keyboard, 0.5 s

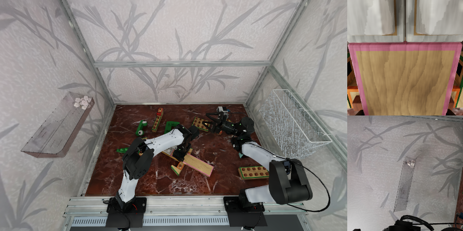R 167 582 460, -92 -11 37, -6 99 13, 80. L 44 812 363, 2 100 -1, 50 0 86, 63. Camera 886, -1 77 64, 100 1 0

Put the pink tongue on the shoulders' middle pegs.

R> x1 L> a2 f3 s1 x41
